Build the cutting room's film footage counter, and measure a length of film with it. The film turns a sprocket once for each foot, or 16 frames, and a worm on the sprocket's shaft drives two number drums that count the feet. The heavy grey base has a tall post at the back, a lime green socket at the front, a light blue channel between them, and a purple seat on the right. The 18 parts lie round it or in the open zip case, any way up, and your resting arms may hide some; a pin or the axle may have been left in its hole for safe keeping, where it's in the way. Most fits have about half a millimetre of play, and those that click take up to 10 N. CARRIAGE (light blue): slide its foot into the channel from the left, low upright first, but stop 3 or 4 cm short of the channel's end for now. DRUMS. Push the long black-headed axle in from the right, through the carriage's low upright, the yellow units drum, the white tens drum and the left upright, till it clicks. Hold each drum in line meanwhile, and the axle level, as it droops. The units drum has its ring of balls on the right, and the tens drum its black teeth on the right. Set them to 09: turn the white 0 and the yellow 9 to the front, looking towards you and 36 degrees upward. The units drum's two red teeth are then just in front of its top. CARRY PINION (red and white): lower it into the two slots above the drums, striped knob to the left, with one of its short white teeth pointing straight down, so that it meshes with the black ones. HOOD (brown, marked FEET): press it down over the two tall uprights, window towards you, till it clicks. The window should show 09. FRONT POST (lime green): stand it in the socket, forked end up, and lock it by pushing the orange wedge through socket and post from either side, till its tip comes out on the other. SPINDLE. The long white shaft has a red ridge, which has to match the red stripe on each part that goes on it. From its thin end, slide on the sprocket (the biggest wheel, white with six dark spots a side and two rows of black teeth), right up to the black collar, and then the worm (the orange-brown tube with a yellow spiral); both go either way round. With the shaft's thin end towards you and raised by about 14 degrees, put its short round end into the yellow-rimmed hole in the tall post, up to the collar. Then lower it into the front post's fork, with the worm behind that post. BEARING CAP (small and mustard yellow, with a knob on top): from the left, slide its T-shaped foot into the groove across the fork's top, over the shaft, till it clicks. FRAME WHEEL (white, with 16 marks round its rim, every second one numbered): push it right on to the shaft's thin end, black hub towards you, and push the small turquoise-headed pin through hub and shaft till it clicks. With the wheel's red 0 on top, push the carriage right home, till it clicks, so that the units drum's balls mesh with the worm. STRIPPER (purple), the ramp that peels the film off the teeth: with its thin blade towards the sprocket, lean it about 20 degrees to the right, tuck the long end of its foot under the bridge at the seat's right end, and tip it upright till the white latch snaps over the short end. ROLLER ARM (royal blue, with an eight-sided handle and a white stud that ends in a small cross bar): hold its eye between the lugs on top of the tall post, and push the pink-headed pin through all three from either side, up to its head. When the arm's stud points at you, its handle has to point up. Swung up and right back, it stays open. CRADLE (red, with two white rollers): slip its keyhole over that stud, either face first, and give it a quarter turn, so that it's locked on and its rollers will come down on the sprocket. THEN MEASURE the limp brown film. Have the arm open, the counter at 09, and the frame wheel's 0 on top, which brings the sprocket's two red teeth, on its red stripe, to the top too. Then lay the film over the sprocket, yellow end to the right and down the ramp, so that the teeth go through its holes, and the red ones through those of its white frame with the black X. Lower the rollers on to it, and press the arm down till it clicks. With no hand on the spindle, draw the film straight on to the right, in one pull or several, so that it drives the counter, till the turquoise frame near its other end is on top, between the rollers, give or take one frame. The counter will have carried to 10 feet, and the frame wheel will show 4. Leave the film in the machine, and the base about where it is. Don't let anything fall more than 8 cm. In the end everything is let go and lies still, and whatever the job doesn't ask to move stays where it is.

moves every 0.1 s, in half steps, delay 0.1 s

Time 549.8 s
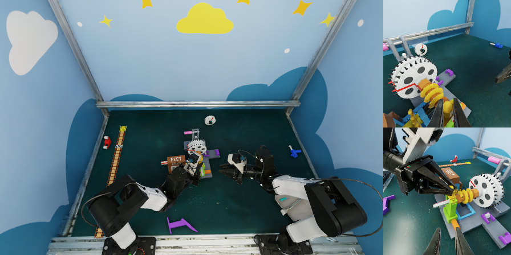C552 R538698350407527523524499597020 L519698359556526578581500442012

L513486495502506497490
L511486495
L511486495503502495490
L512486494502502494490
L513486492502504494490
